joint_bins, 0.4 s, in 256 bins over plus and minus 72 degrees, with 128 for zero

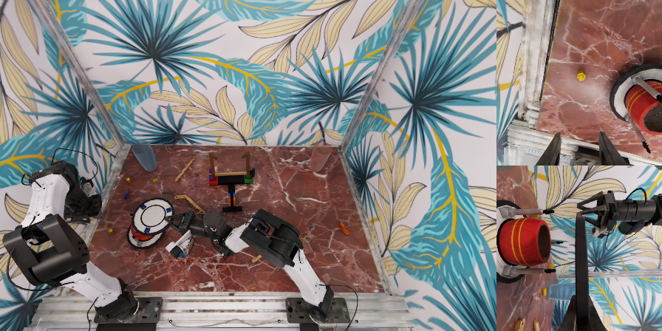R joints 58 127 61 67 -18 -91, 259 204 143, 25 97 1, -1 -1 100, 9. L joints 30 96 82 -75 -2 13, 258 462 149, -2 3 -100, 31 -95 -4, 36. Camera -110 -60 911, 63 -2 -78, 0 -100 2

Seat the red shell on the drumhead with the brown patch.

133 138 144 122 133 128 0 128 128 129 128 129 128 101
